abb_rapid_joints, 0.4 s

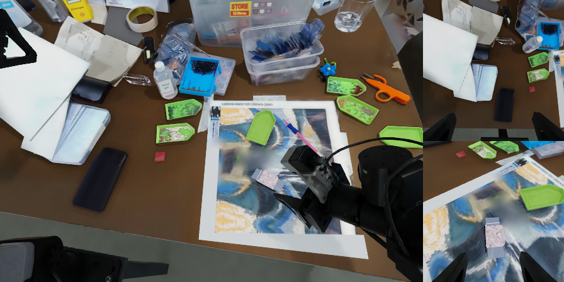R joints 32 70 19 8 -23 -20, 217 -91 52, 37 69 -62, 88 -47 0, 62. L joints 12 77 99 -85 6 11, 275 356 294, 44 0 -90, 1 -100 0, 92. Camera 60 -5 540, 42 14 -90, 16 -98 -8
T_ROB_R: MoveAbsJ [31.6,69.8,19.4,8.4,-23.0,-20.0], vmax, fine, tool0;
T_ROB_R: g_MoveTo 61.7;
T_ROB_L: MoveAbsJ [12.1,77.3,98.8,-85.0,5.9,10.6], vmax, fine, tool0;
T_ROB_L: g_MoveTo 92.0;

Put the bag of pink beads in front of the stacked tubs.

T_ROB_R: MoveAbsJ [33.0,84.4,22.1,26.6,-28.8,-22.1], vmax, fine, tool0;
T_ROB_R: g_MoveTo 61.2;
